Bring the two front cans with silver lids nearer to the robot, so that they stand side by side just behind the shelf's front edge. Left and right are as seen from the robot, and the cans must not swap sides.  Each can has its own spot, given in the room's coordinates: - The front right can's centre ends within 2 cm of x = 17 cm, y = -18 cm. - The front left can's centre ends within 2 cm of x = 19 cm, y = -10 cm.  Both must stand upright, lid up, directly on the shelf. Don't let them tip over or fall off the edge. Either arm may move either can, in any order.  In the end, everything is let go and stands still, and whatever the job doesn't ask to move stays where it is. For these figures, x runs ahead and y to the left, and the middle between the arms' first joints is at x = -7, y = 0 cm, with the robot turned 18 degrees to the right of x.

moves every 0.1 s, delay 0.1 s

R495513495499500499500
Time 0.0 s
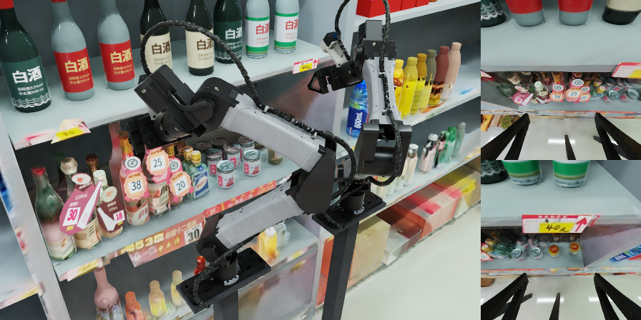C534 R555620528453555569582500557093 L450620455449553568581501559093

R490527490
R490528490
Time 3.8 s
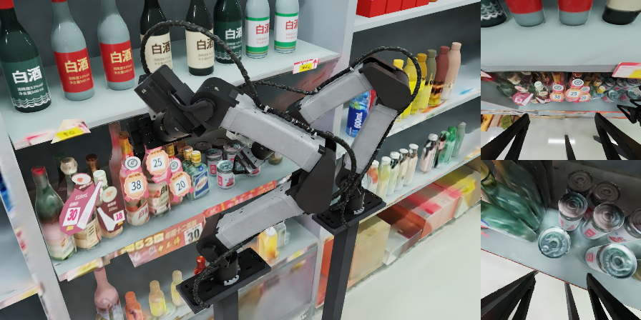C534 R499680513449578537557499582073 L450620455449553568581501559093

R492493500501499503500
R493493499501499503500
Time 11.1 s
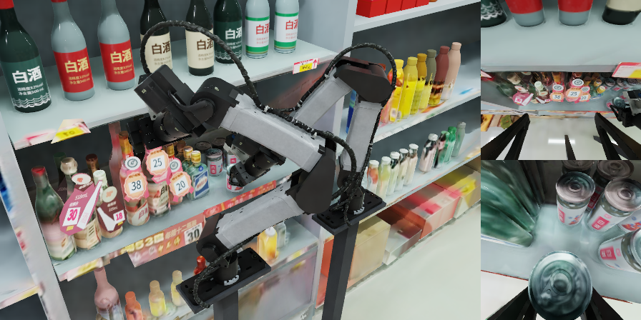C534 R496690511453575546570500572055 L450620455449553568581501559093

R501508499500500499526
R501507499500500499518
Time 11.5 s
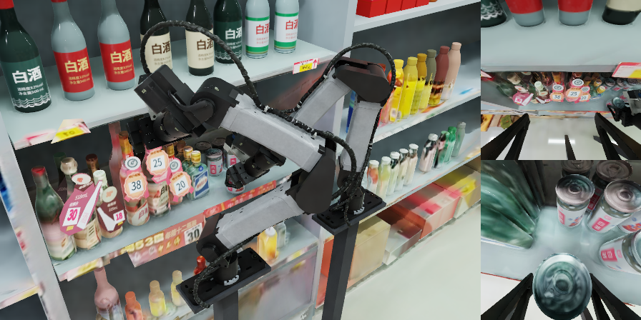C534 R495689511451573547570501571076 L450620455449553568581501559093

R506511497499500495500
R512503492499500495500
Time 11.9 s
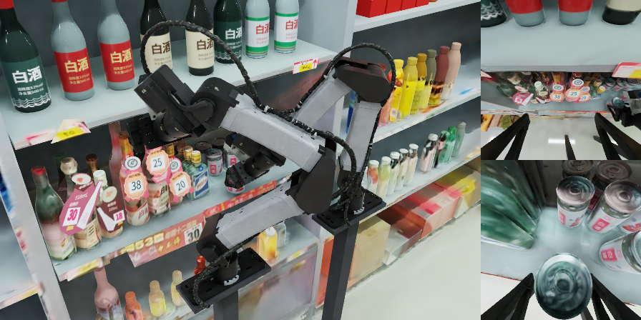C534 R495688509451573547570501572076 L450620455449553568581501559093

R538475494499500495500
R544482509499501493500
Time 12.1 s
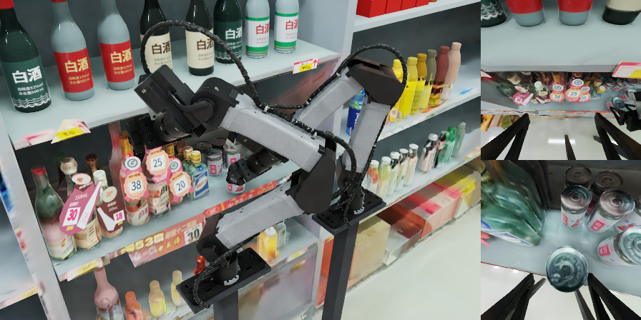C534 R499678508446570547569505572076 L450620455449553568581501559093

R546494520498501489500
R541508522498500486500
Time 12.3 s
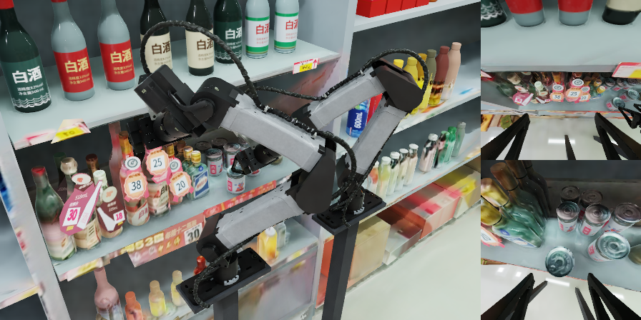C534 R503673512446568550572506570076 L450620455449553568581501559093

R534515519497497486505
R526516513496494488505
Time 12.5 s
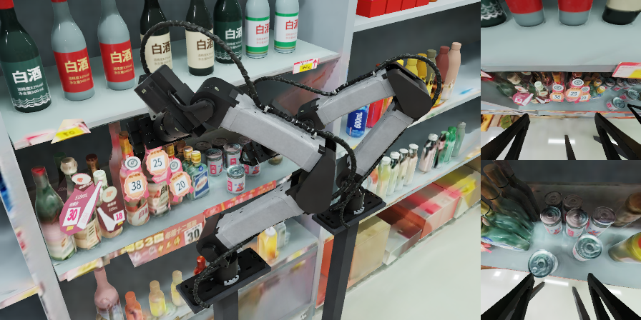C534 R509673518451570551574503567079 L450620455449553568581501559093

R522515512496494490500
R516512508496493492500
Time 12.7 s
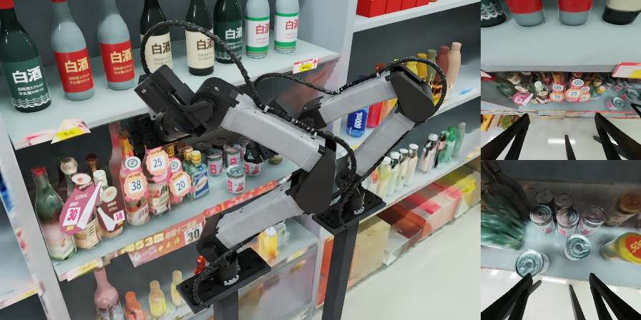C534 R511673521452571552574501567080 L450620455449553568581501559093

R510513500496493493500
R508515499496493494500
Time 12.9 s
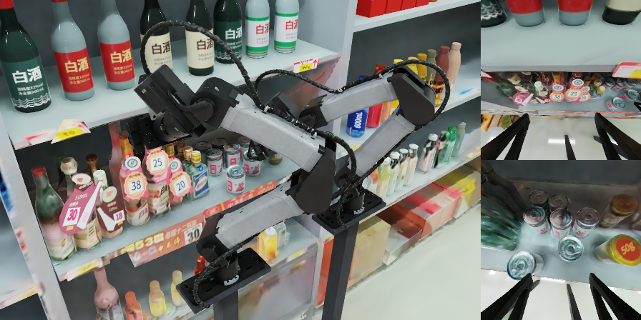C534 R513673523452572551573500568080 L450620455449553568581501559093

R506516499496494494500
R506516502496495495500
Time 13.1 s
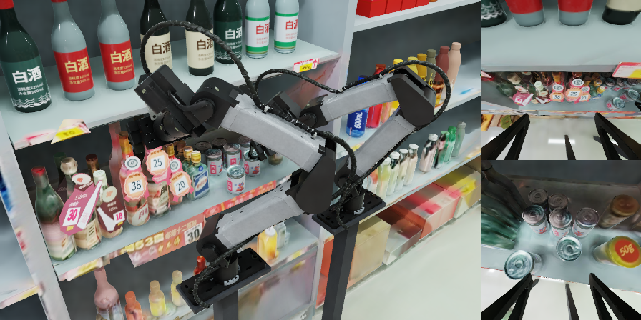C534 R513674524453572550573500569080 L450620455449553568581501559093

R504514502496496496500
R503514502496496496500
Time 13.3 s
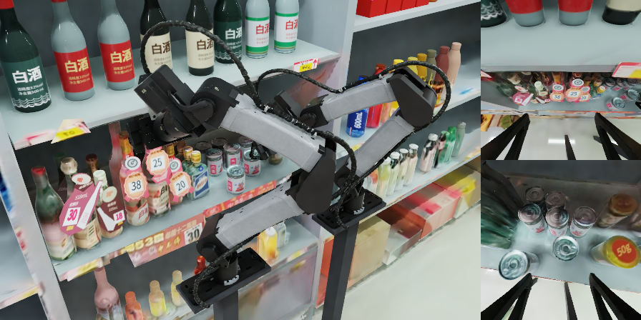C534 R514674525453573550572499569080 L450620455449553568581501559093

R502514502496496497500
R501514502496496497500
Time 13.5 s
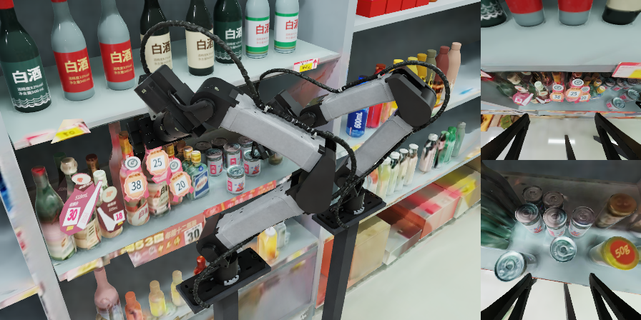C534 R515675526453573550572499569080 L450620455449553568581501559093

R501513499496496497500
R500512496496496497500
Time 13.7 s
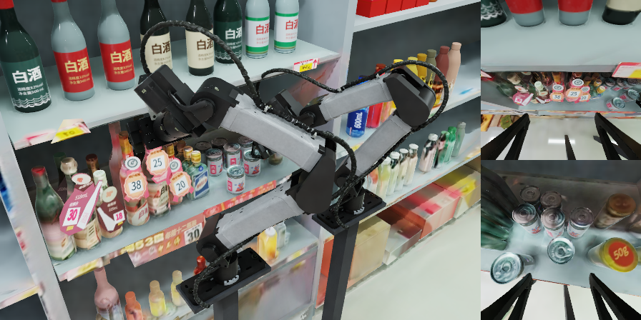C534 R515675528454573550572499569080 L450620455449553568581501559093

R500511495496496498500
R500511495497497498500
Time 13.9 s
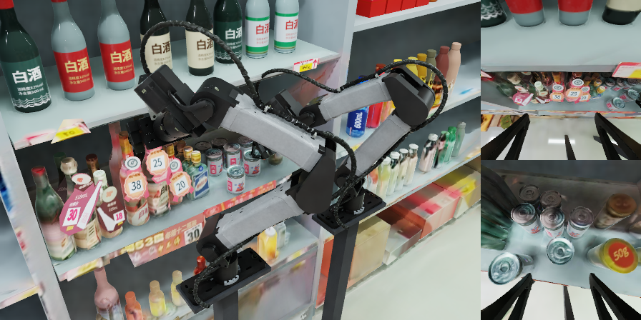C534 R514675528453573549572499570080 L450620455449553568581501559093

R501511496497497498500
R501511495496497497500
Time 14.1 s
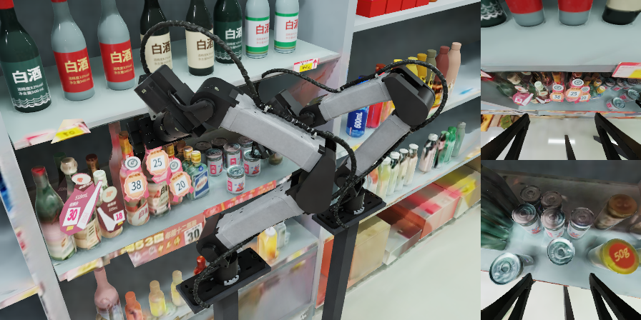C534 R514675528453573549572499570080 L450620455449553568581501559093

R501511495496497497500
R501510495496498497500
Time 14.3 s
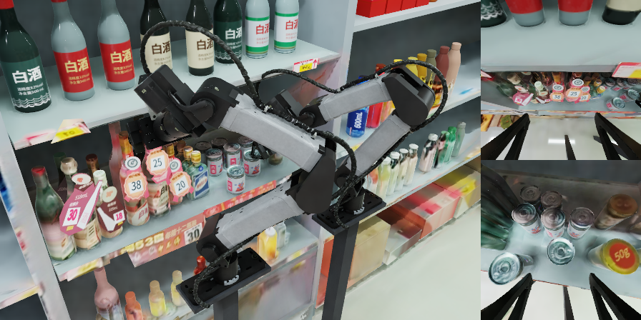C534 R514675527453573549571499570080 L450620455449553568581501559093

R501510495496498497500
R501510495496498497500
R501510495496497497500
R501510495496497497500
R501510495496497497500
R501510495496498497500
R501510495496498497500
R501509496496498498500
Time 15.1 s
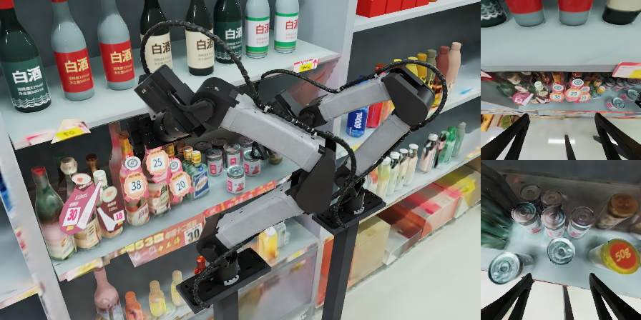C534 R514676527453574549571499570080 L450620455449553568581501559093

R501507496497498498500
R502507496497498498500
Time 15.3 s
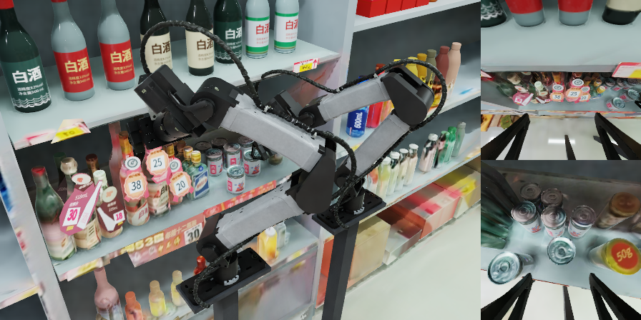C534 R514676527453574548571499570080 L450620455449553568581501559093

R502507496497498498500
R502507496497499498500
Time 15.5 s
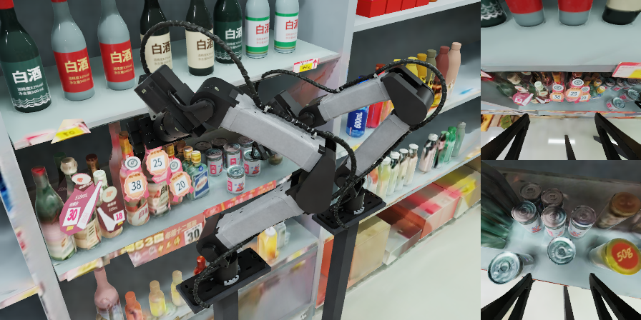C534 R514676527453574548571499571080 L450620455449553568581501559093

R502507497497499498500
R502507497497499498500
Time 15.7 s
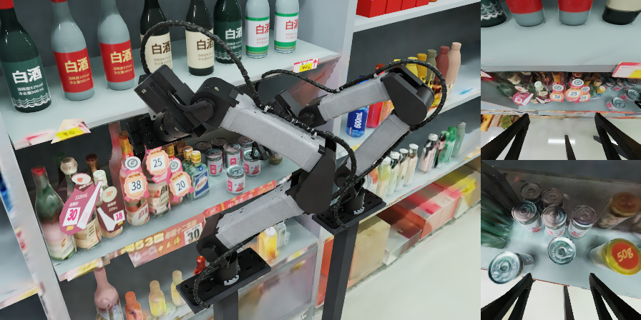C534 R514676527453574548571499571080 L450620455449553568581501559093

R502507496497499498500
R502507496497499498500
R502507496497499498500
R497515502497499498500
R492523508497499498500
R487530513
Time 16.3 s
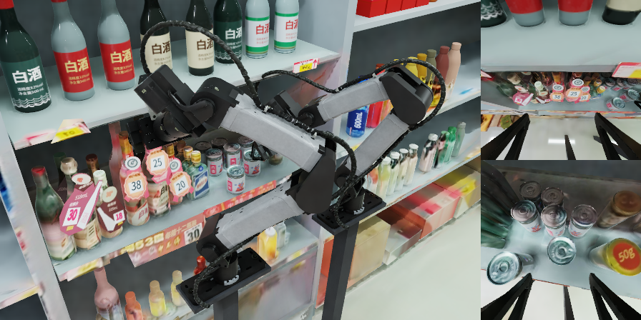C534 R514679528454576547571499570080 L450620455449553568581501559093

R483529516
R481523516501498502500
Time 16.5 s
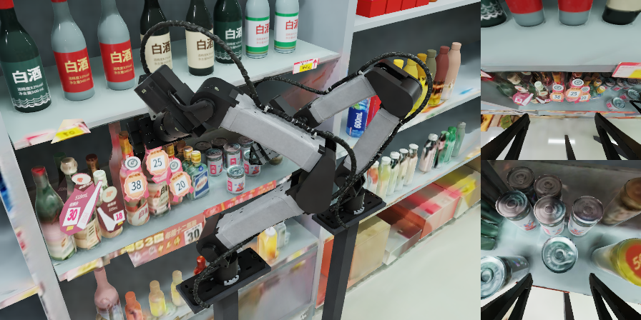C534 R513685530457578546571498570080 L450620455449553568581501559093

R480517516502498504500
R483511513502498504500
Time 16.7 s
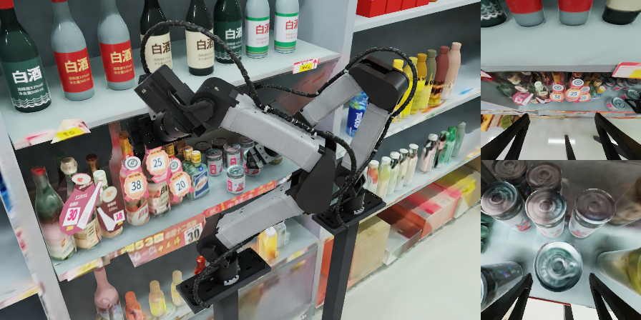C534 R510689533457578545571498570080 L450620455449553568581501559093

R485508510502498504500
R489504507502498503460
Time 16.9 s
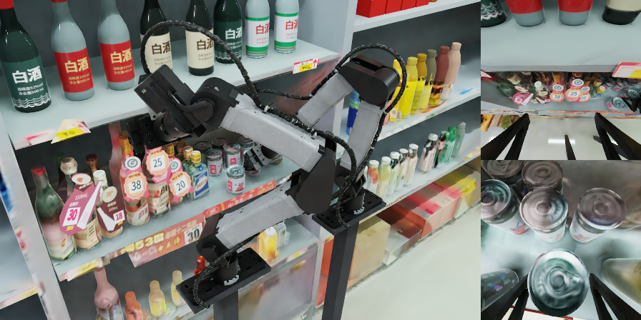C534 R509691534456577546571499570080 L450620455449553568581501559093

R492501504501498503460
R495499502500499502477
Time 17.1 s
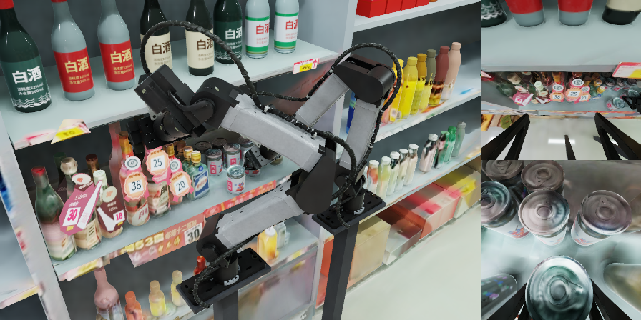C534 R508691535455576546571499571051 L450620455449553568581501559093

R496499502500499501488
R496500502500499501488
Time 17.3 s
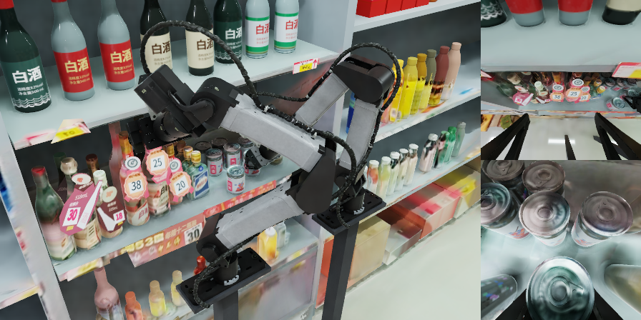C534 R508691535455576546571499571051 L450620455449553568581501559093

R496499502500499501488
R496490501
R496481501501499502490
R498475492502499504490
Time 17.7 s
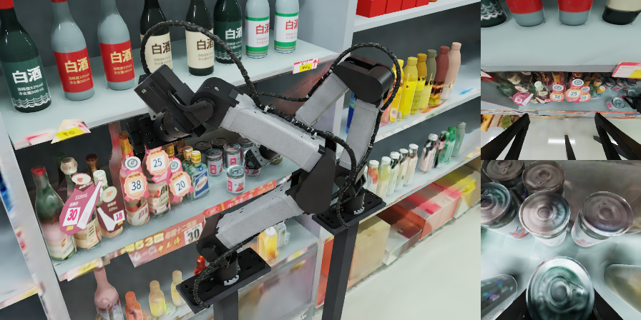C534 R508690534455577546571499571051 L450620455449553568581501559093

R499469483504499507490
R498478482504499507490
